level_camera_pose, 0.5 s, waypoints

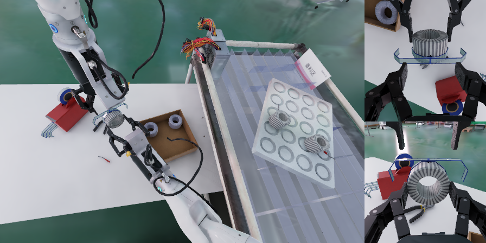R -153 524 264, -67 11 73, 74 -1 67, 62. L -175 469 289, 0 100 0, -74 0 -68, 71. Camera 717, 14 87 47, 99 -15 0
R462631316433511573574499567062 L456617322500600500426500432071

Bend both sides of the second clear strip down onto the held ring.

R462631316433510574574499567045 L456624322500600500427500432073
